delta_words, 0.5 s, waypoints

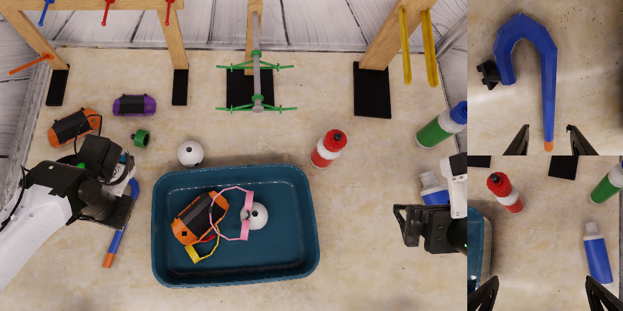R 331 535 94, -5 85 53, 100 2 5, 93. L -256 693 110, -2 100 -3, 96 1 -28, 44. Camera 754, 0 94 34, 100 0 0

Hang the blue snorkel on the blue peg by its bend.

L right 2 down 29 away 11 tipaway 3 tipright 2 close 1
